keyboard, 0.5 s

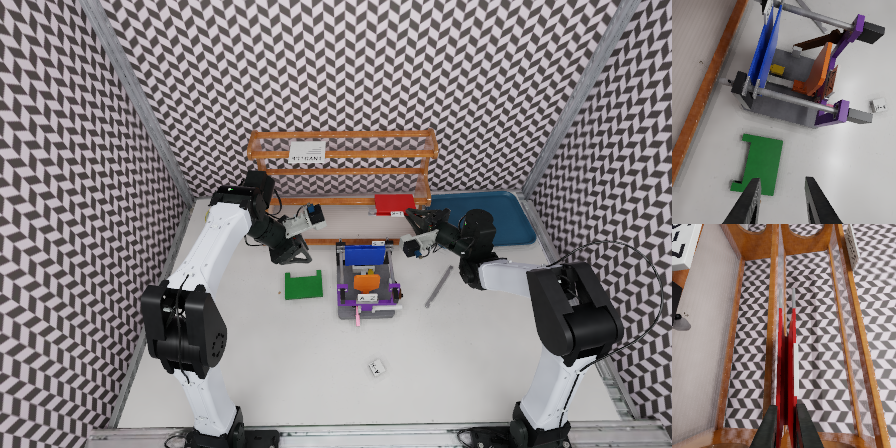R 177 689 595, -70 9 71, 2 -99 14, 14. L -88 679 470, 58 81 7, 27 -10 -96, 33. Camera 875, -2 77 64, 100 2 0

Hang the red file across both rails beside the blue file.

R> a15 r22 s27 k17 q2 j1 x14
